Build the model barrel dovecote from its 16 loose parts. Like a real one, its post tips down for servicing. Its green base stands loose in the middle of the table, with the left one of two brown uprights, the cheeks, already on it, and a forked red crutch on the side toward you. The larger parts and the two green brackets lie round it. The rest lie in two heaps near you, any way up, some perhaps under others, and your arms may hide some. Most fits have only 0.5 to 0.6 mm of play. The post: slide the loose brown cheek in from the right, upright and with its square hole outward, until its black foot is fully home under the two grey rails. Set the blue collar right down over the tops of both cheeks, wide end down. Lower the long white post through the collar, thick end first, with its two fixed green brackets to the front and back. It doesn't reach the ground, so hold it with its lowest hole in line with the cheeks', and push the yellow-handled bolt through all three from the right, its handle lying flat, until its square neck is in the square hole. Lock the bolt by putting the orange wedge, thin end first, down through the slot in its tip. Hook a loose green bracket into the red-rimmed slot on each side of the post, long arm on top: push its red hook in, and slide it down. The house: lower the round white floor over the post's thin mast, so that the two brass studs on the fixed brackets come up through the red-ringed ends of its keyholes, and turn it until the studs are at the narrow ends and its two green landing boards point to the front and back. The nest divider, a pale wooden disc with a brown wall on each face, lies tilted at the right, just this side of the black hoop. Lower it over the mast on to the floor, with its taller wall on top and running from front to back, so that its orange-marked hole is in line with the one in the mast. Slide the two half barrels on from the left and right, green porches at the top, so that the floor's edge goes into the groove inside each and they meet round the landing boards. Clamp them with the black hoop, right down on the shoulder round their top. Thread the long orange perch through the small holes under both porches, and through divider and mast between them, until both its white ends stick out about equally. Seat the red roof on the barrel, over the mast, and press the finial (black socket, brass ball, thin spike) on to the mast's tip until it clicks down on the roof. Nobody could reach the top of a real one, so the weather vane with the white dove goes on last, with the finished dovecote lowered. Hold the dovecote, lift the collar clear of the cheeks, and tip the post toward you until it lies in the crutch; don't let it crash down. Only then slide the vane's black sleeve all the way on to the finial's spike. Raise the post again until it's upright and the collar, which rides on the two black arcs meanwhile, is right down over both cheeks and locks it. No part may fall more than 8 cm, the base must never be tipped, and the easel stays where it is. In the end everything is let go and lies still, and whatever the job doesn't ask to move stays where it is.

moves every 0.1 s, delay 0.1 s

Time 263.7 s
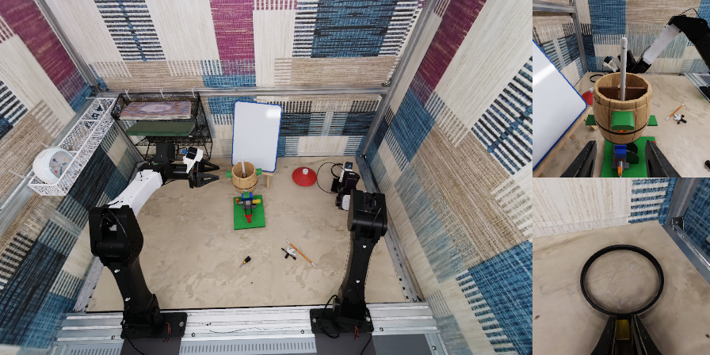C551 R590724428518546587598500479011 L456665389599514508509499400045

R498483496497500500490
R498476496
R499477496
R499479498
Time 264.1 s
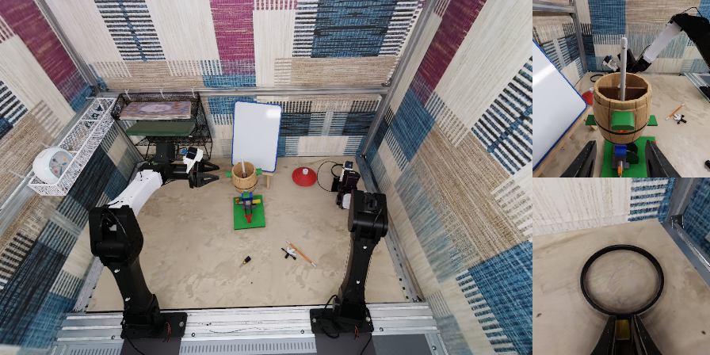C551 R590723427518549585598500479011 L456665389599514508509499400045

R500480500
R499480501
R499480501
R499480501
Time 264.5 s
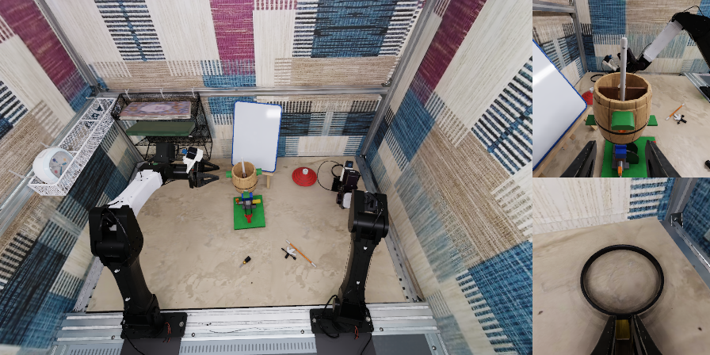C551 R590723426518551584598500479011 L456665389599514508509499400045

R500481501
R501483503504500499490
R500484505505500499490
R500486505505500499490
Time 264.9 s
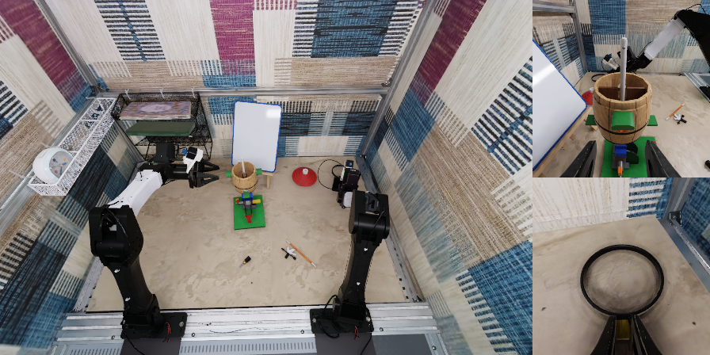C551 R590721425519553583598500478011 L456665389599514508509499400045

R500489504505499499490
R501491504504500500490
R500493503503499500490
R499496502
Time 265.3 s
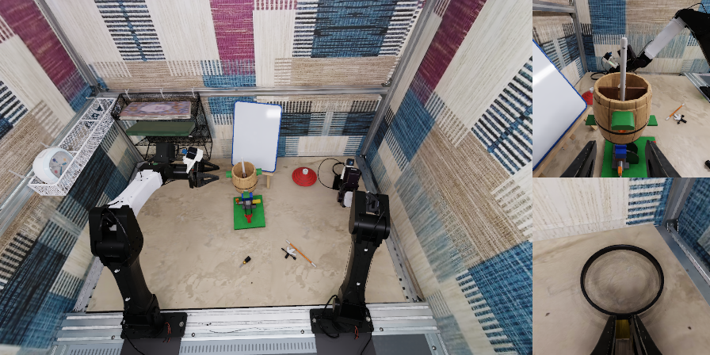C551 R591719426519550584598500478011 L456665389599514508509499400045

R499498501
hold
hold
hold
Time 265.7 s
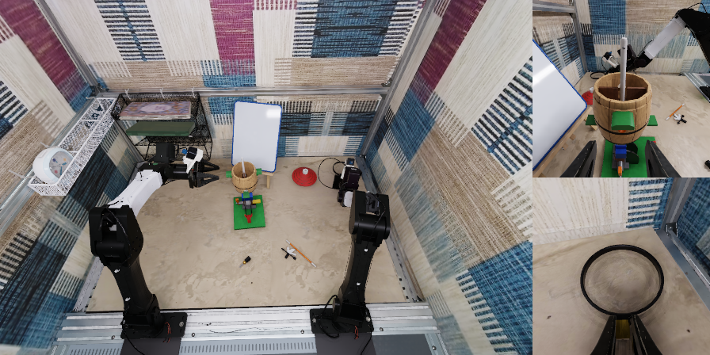C551 R591718427519549585598500478011 L456665389599514508509499400045

hold
hold
hold
hold
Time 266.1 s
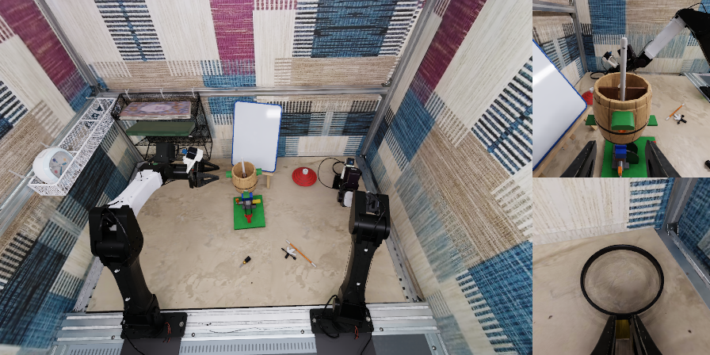C551 R590718427518549585598500479011 L456665389599514508509499400045

hold
R489484493499499500490
R479467486497498500490
R470450482497497500490
R464442483498496500490
R461450480497496500490
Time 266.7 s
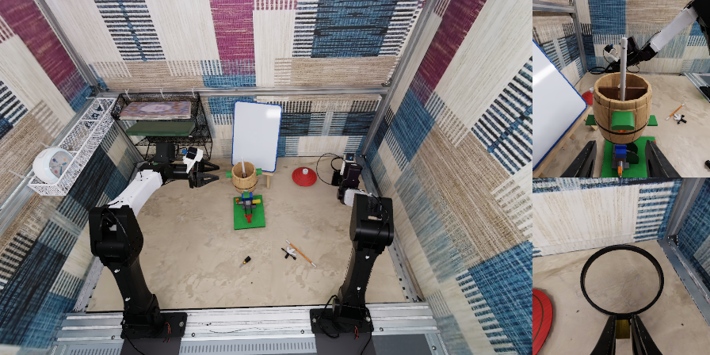C551 R584704424515547587598500482011 L456665389599514508509499400045

R462464476493497500490
R460475472491498500490
R458477471491498501490
R456476471492498501490
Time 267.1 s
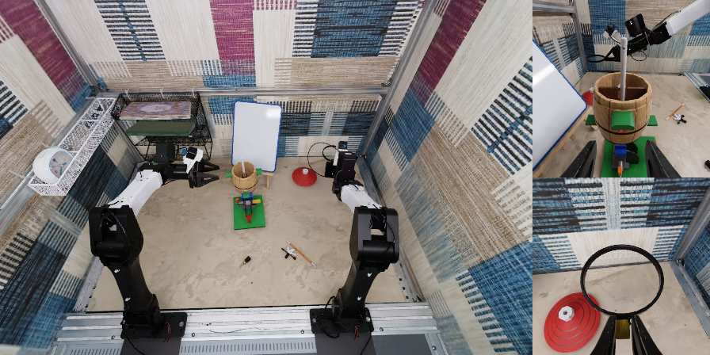C551 R570683419509544589599499490011 L456665389599514508509499400045

R455476471492498501490
R455477471493498500490
R454474472494498500490
R455469474495498500490
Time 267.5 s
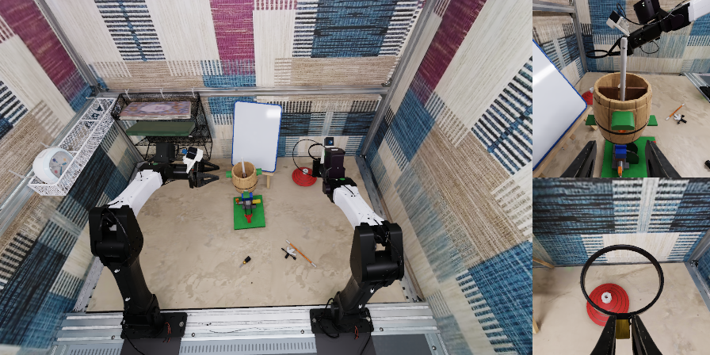C551 R553672410502547588600499498011 L456665389599514508509499400045

R455464475496498500490
R456463476497498500490
R456465476497498500490
R462471478497499499490
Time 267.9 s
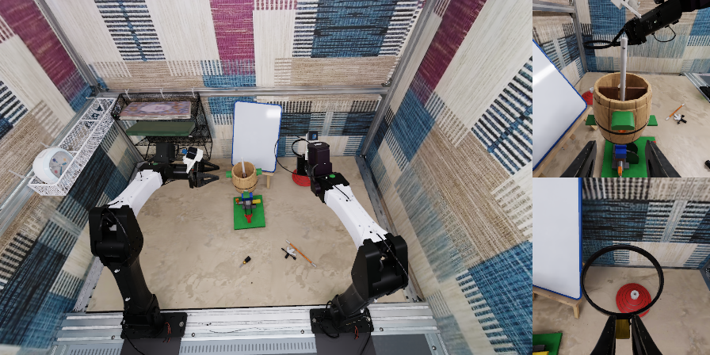C551 R534658403495546589600499506011 L456665389599514508509499400045

R467476480496500499490
R471480481495501499490
R471480480495501498490
R465477479495500498490
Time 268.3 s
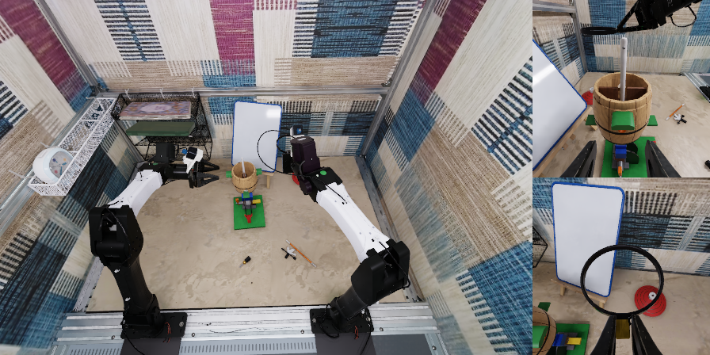C551 R520646396489545588599500513011 L456665389599514508509499400045

R460478478495499497490
R461486482495500497490
R464496486494500497490
R468503489494501496490
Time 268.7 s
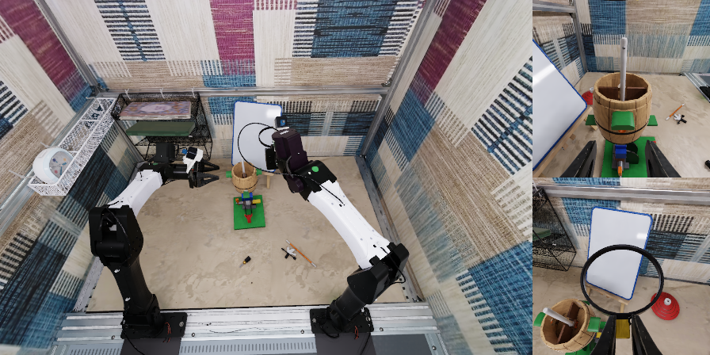C551 R506632388482542589598501520011 L456665389599514508509499400045

R478508495494502496490
R475511493495501497490
R471513491496501497490
R464513489497499497490
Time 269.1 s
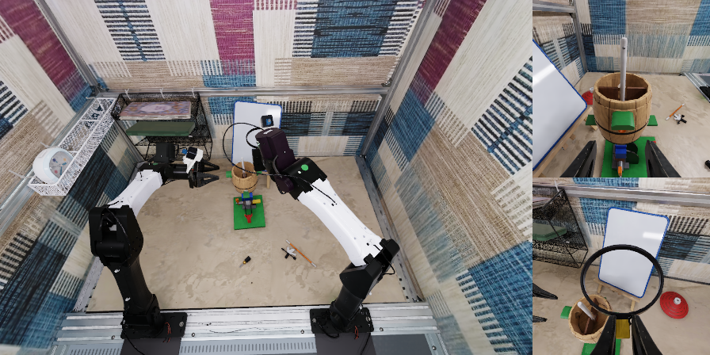C551 R496629384479544587597501523011 L456665389599514508509499400045

R461520489497499497490
R464527491497499497490
R475526496498501498490
R485536502498503498490
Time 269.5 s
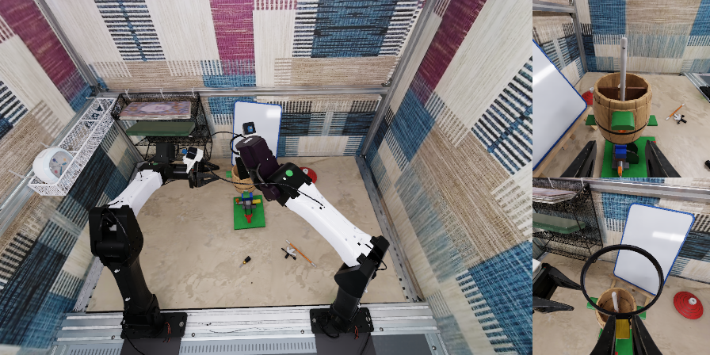C551 R484631378473545585595500530011 L456665389599514508509499400045

R493545507498504498490
R497547507499504499490
R499535505501504501490
R499517505503504504490
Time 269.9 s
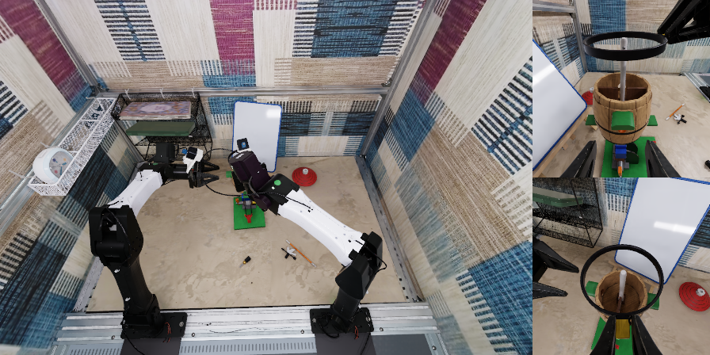C551 R482648378476551583595496530011 L456665389599514508509499400045

R499508505504504505490
R499507505504504504490
R500511504503504503490
R500508504502504502490
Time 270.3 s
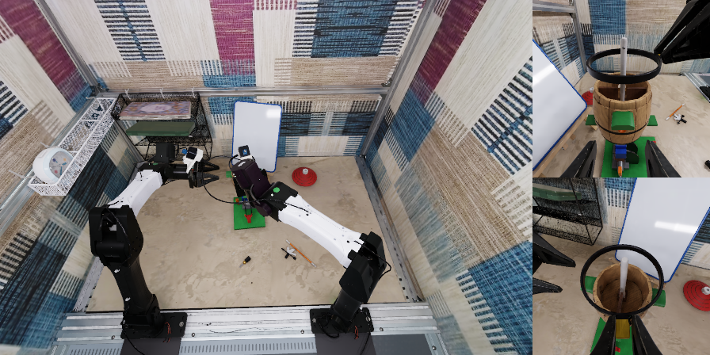C551 R482653378475549584595498530011 L456665389599514508509499400045

R500508504502504501490
R500506504502504502490
R501508503501503501490
R501509502500503501490
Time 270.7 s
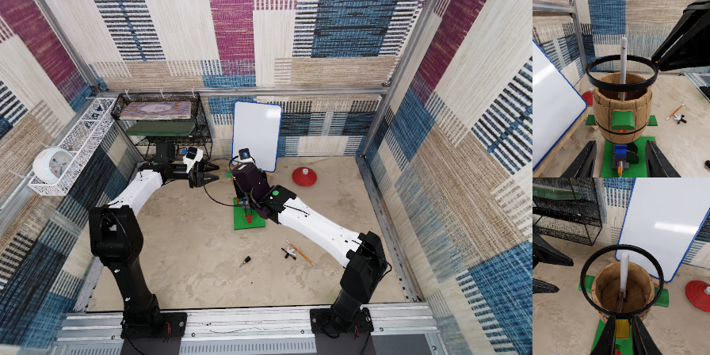C551 R481655378475548584596498529011 L456665389599514508509499400045

R501509502501503501490
R501509502501503501490
R501507502501503501490
R501503503501503501490
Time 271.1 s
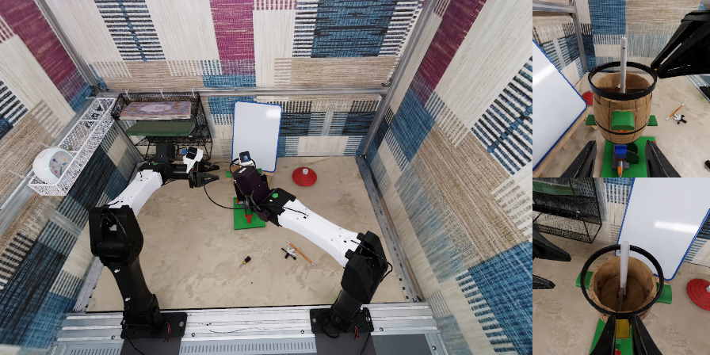C551 R482658378475548584596498529011 L456665389599514508509499400045

R501501503501503501490
R501501502500503500490
R502502502500503500490
R502502502500503500490
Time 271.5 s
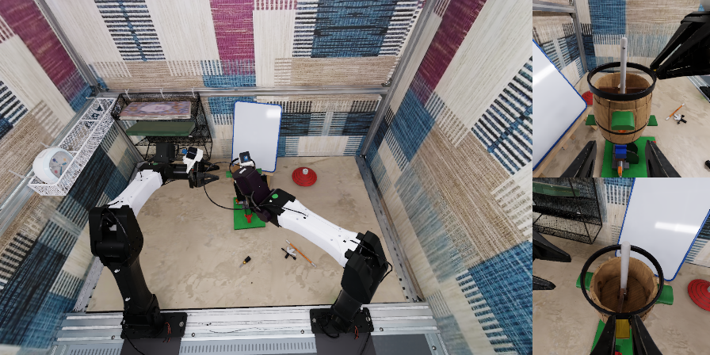C551 R481658378475547585596499529011 L456665389599514508509499400045

R501502502
R501503501
R500503501
R499503501
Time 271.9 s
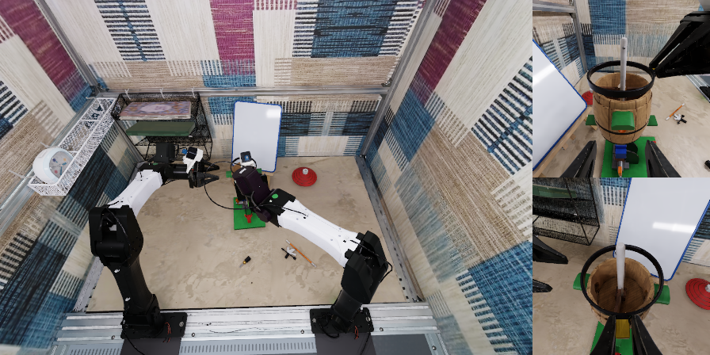C551 R482658379477546585596499527011 L456665389599514508509499400045

R498503500
R498503500
R498503500
R498503500
R499503501
R497505499
R497507498
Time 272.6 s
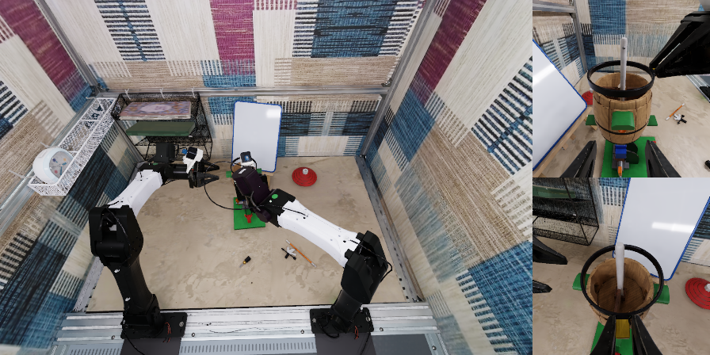C551 R482658379477546586596499526011 L456665389599514508509499400045

R497507497
R498506498
R500506499
R501505500
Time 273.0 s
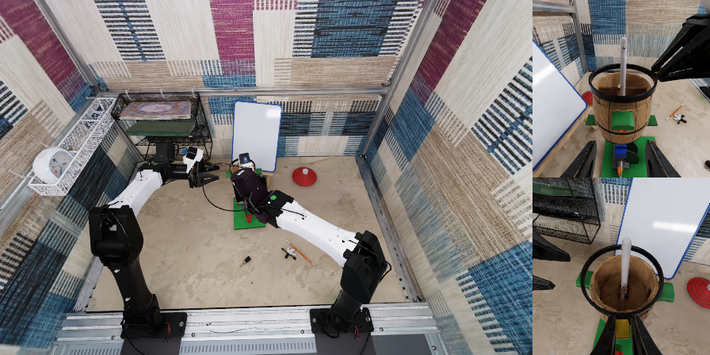C551 R481659378477547585596499527011 L456665389599514508509499400045

R501505500
R501505500
R501504500
R501503500
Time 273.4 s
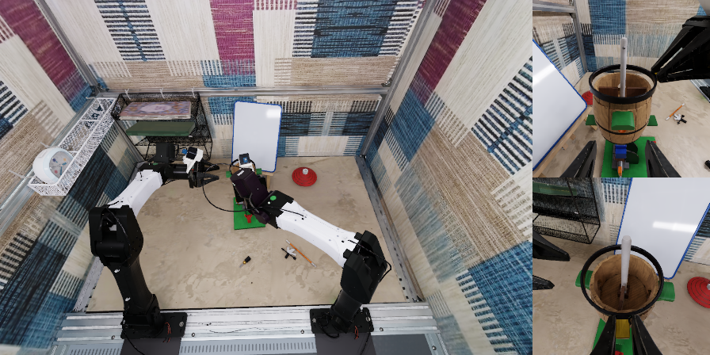C551 R481659378477547585596499527011 L456665389599514508509499400045

hold
hold
hold
hold
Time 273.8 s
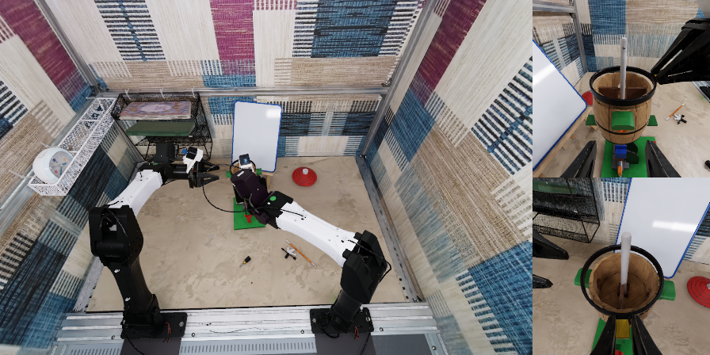C551 R481660378477547585596499527011 L456665389599514508509499400045

hold
R501500501
R502500501
R502499501
R502499501
R502499501
R502498501
R502499501
R502499501
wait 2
R500498499
R500498499
hold
R500498499
R500498499
R500498499
R500498499
R501498500
R503498500
R503498501
R502498501
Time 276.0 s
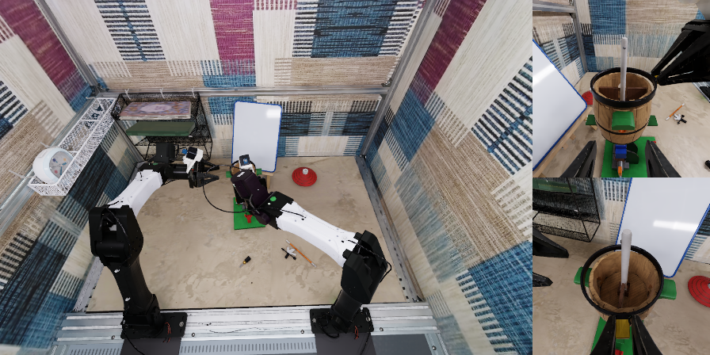C551 R481660378477547585596499527011 L456665389599514508509499400045

R501498501
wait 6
R500500501
R500502501
R500504501
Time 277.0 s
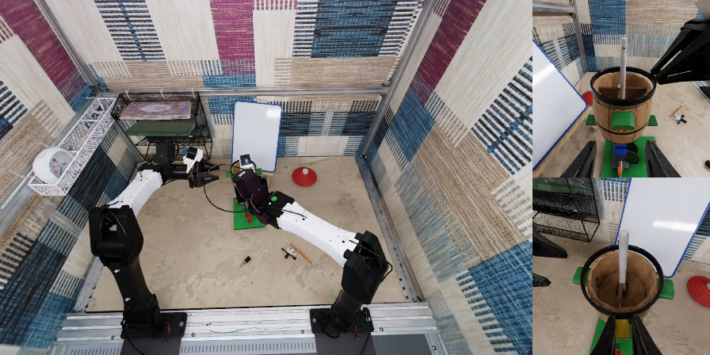C551 R482660378476547585596499527011 L456665389599514509509499400045

R500507501
R500506500
R500504500
hold
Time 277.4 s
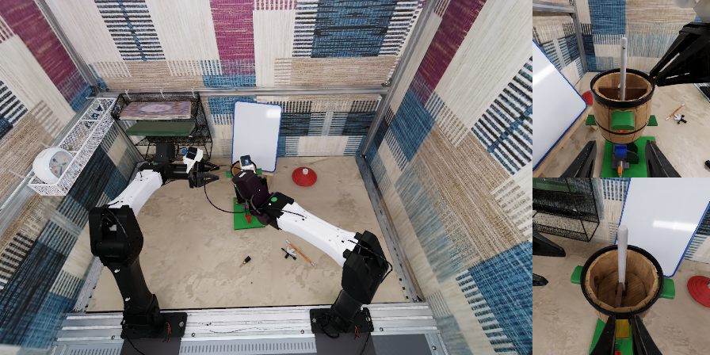C551 R482661378477547585596499527011 L456665389599514509509499400045

hold
R500502500
R500502500
hold
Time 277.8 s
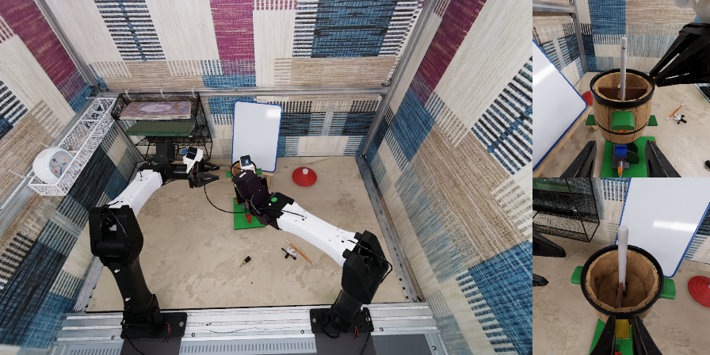C551 R482662378476547585596499527011 L456665389599514509509499400045

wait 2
R499502499
R499504499
R498505498
R497505498501500501490
R498503499
hold
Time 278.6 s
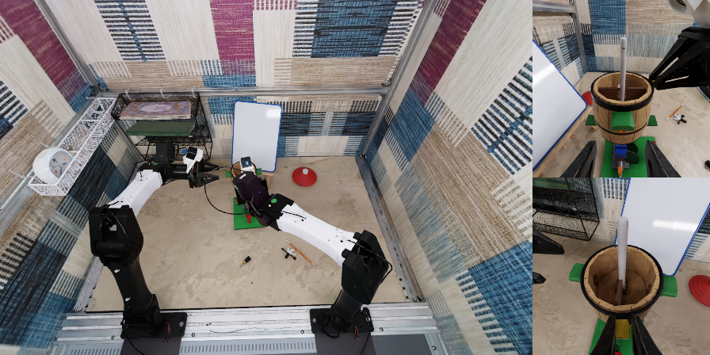C551 R482663378476546585596499527011 L456665389599514509509499400045

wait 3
R500500501
R501498502500501501490
R501498502500501501521
R500498502500500501521
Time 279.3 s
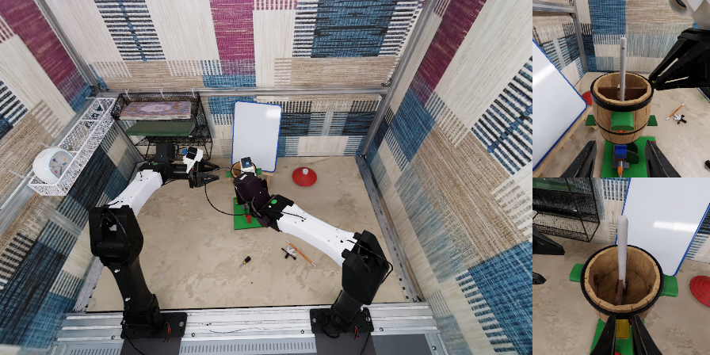C551 R482663378476546586596500527013 L456665389599514509509499400045

R499498501500500500517
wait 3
R500498499
R500497498
R501496495
R502494493
R504493490
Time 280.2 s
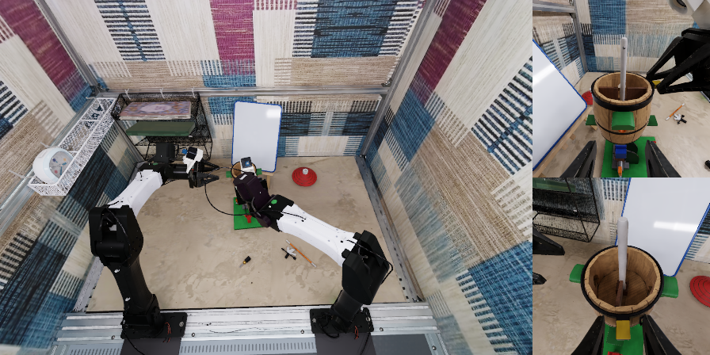C551 R482663378476546586596500527031 L456665389599514509509499400045

R505493487
R507494480
R510497473498500498500
R514514470493498495490
